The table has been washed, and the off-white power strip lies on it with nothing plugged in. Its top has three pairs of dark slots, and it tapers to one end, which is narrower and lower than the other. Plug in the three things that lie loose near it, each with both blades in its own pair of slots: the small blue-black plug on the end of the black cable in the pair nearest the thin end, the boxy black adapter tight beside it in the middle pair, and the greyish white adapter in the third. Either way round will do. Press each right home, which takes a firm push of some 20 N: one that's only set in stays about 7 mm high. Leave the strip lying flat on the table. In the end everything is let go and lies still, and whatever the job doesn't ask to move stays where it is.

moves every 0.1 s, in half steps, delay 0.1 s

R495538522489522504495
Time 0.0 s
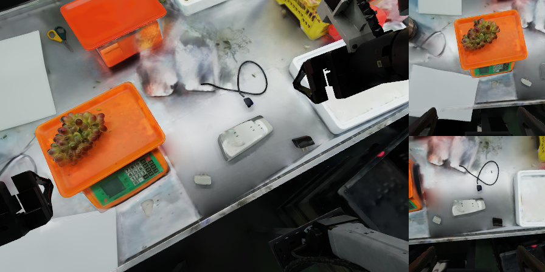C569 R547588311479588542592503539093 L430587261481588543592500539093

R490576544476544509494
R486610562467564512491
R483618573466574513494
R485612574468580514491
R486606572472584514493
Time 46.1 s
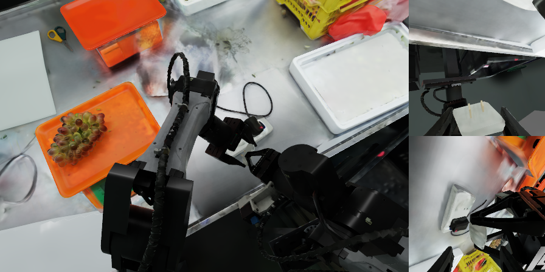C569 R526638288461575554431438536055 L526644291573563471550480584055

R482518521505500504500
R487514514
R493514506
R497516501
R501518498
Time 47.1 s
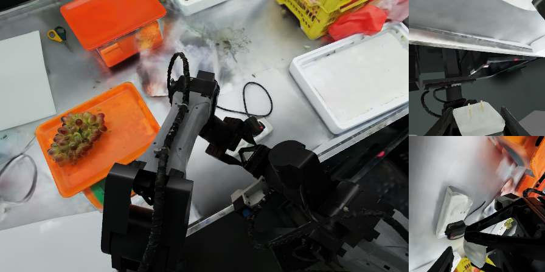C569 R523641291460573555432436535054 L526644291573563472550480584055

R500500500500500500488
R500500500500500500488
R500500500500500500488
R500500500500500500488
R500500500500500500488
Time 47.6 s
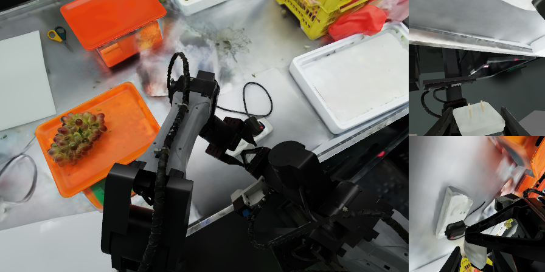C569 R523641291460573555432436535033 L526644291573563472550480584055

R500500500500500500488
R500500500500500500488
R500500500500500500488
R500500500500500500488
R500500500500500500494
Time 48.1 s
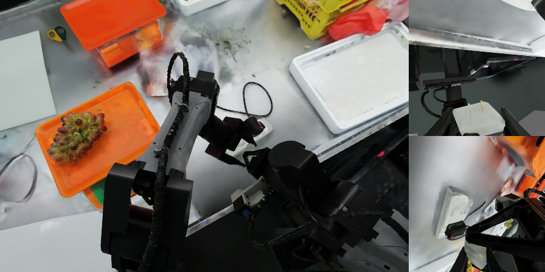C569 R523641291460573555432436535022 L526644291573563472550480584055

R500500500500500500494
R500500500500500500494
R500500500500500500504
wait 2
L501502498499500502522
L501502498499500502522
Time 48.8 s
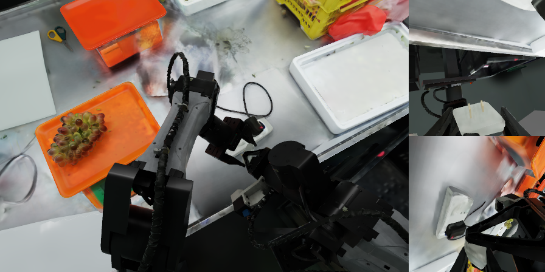C569 R523641291460573555432436535022 L526644291573563472550480584062

L501502498499500502514
hold
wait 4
L490494502
L482486507
L467470512
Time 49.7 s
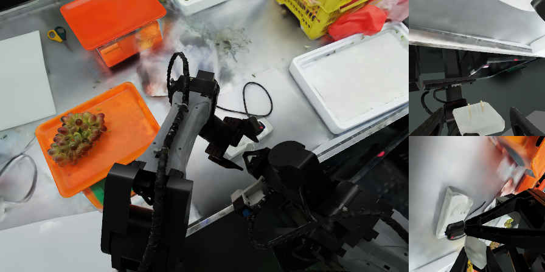C569 R523641291460573555432436535022 L526644292572563472550480584076

L451462513
R510506528490522502500 L412458501511510509500
R519514556480544502500 L385458484526522520500
R526516581472562505500 L367468459541538535500
R520500594474570508500 L363460444559550545500
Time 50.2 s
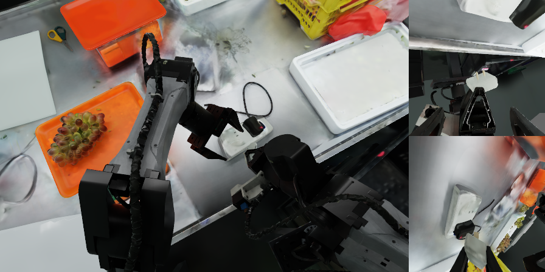C569 R527648296472582550436445553022 L510637295567571477555473579076

R512488586479574513500 L363458429566558553500
R505484574479576513500 L359468428566562559500
R500488555476578509500 L352482433563564567500
R501494538471582507500 L346492439558564571500
R505498524468584503500 L354494445548560571500
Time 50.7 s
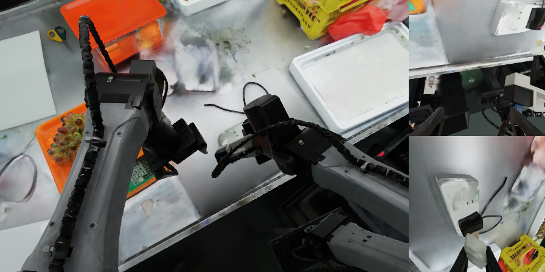C569 R527648309487588546465452581022 L488628282537592491583472547076

R504500515464584502500 L361492452540556568500
R505502509463582499500 L394494469529544554500
R505502504463582499500 L419498480520534544500
R506504501461582498500 L450500495512522527500
R505504498460582498500 L469502502507514518500
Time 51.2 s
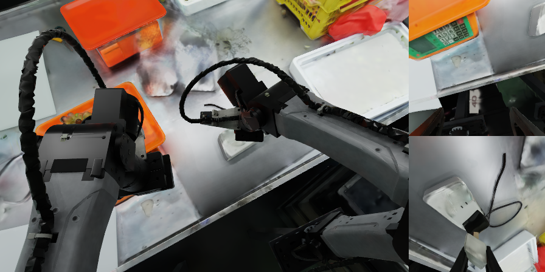C569 R524648316502595530510470595022 L469626272505600504598494519076

R506504496460582498500 L481502505506508511500
R507502494457584499500 L486502503506504507500
R507506490455582498500 L488502501505504504500
R505510489454582500500 L491500500505502504500
R506530481460568498500 L493498501
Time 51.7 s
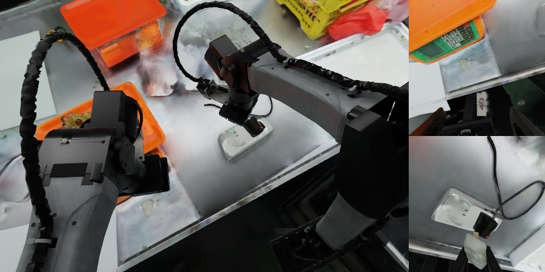C569 R521649322508599507554489583022 L466627272501600505599498515076

R507544475465556496500 L495498502
R508552471474536495500
R506552476482522496500
R507544484488512497500
R509544484491506496500
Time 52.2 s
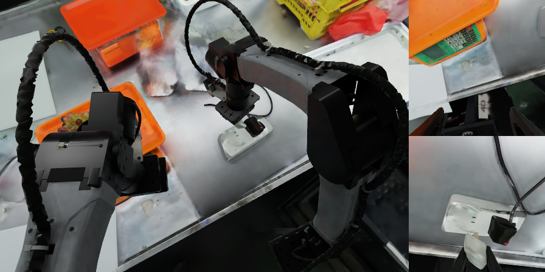C569 R521658321507599491574501567022 L465626273499600507599500514076

R508538486492504494500
R508530486493504495500
R509518489493504495500
R510512487493502495500
R511508485492502494500
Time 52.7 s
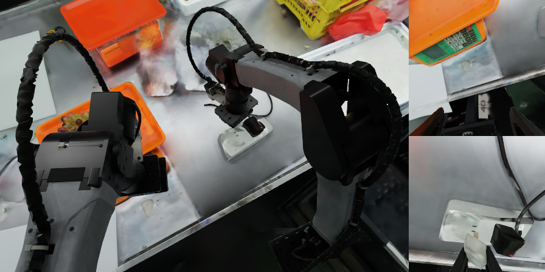C569 R521663321507599491575501566022 L465626273499600507599500514076

R512508483492502494500
R512508483492502494500
R512508483492502494500
R512508483492502494500
R511506485492502494500
R507502488493500495500
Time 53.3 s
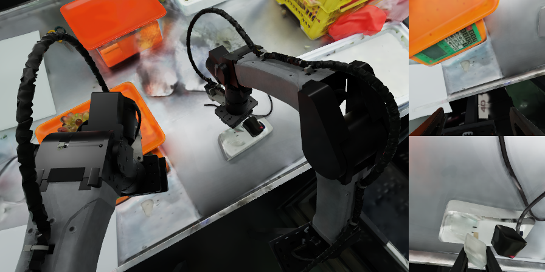C569 R521664320508599489576501565022 L465626273499600507599500514076

R505500493
R503498499
hold
R498496504
R498496504
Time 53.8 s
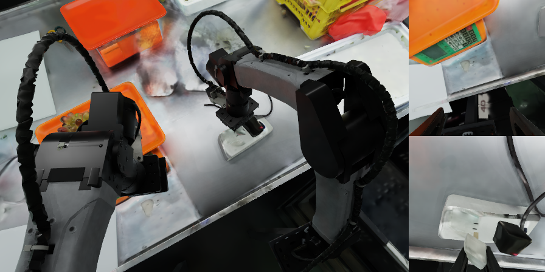C569 R522664318509599487576502565022 L465626273499600507599500514076

R498498504
R498498504
R498498504
R498498504
R498498504
R498498504
R498498504
R498498504
R498498504
R498498504
R498498504
R498504504
R498510504500496500500
R498510504
R500514500
R503518499496498498500
R503520499
R504522495495498498500
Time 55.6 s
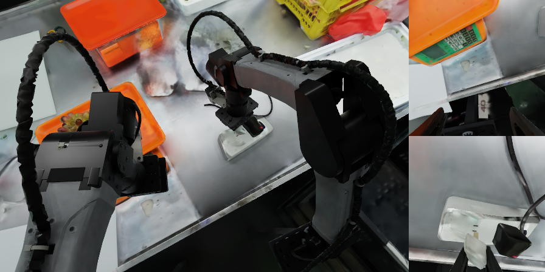C569 R522665319509599487576502565022 L465626273499600507599500514076

R503520497495498498500
R503520497
R503520497
R503520499
R501522498496498498500
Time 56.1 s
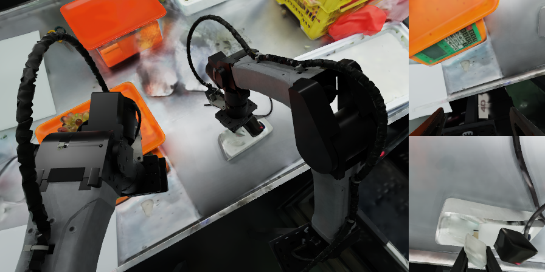C569 R522668319510598486575502566022 L465626273499600507599500514076

R503524497
R502528496495498498500
R502528495495498498500
R504524495
R505524493495500498500
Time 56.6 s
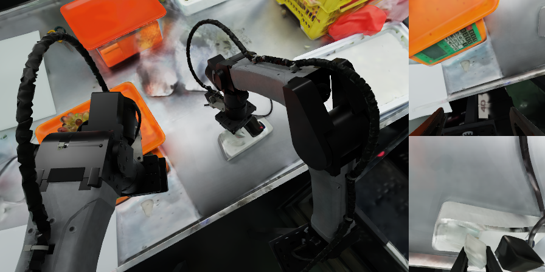C569 R522670318511598484575503566022 L465626273499600507599500514076

R506526492493500497500
R506528492493500497500
R507532490492500494500
R500500500500500500500
hold
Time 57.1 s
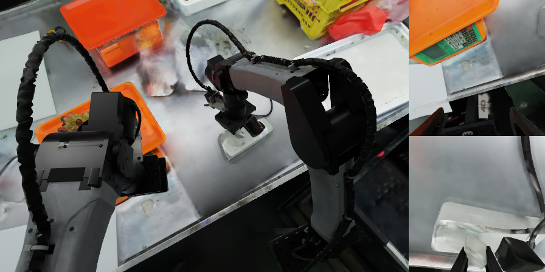C569 R522671318511598483575503566022 L465626273499600507599500514076

hold
hold
R500510500500500500490
R500518500
R500524500
R500532500
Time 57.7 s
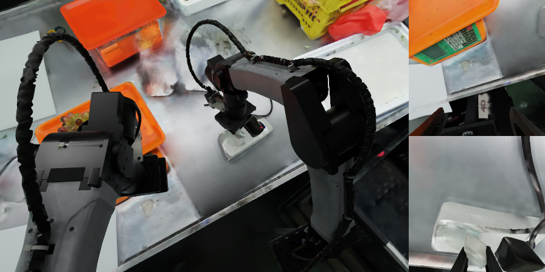C569 R522671318511598483575503566022 L465626273499600507599500514076

R500540500
R502546496
R502554496
R502560496
R502568496
R502576496
R502582496
R502590496
R502596496
R502600496
R500500500
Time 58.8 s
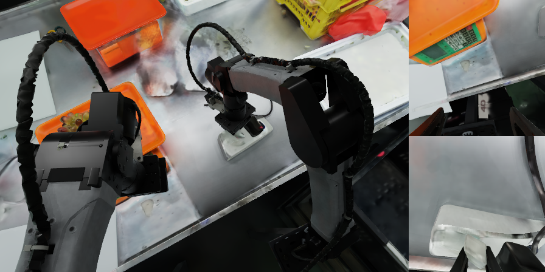C569 R522672318511598483575503567022 L465626273499600507599500514076

R500500500500500500490
R500500500
hold
R498502504502500501514
R498502504502500501514
R499502502502500501511
hold
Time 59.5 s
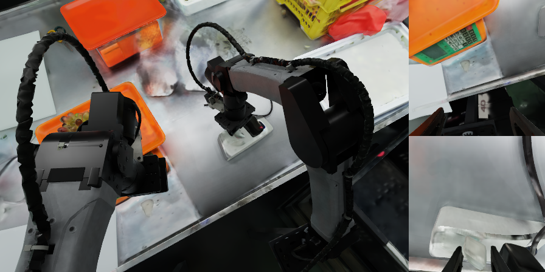C569 R522673319510598485575503567034 L465626273499600507599500514076

hold
R502500495
R502500495
R502500495
R502488495
R502474496500500500500
R502450496505500504500
R501426498508500506500
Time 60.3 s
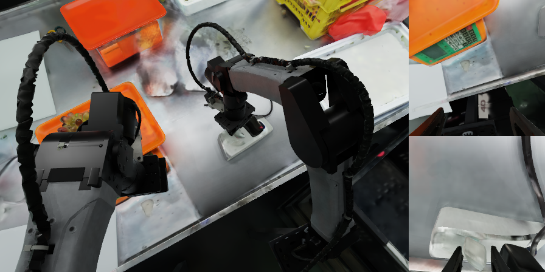C569 R522672319511598484575503567034 L465626273499600507599500514076

R518394493515500511524
R540380485518500514524
R553386478515500515536
R551396479515498515524
R532428481510496513516
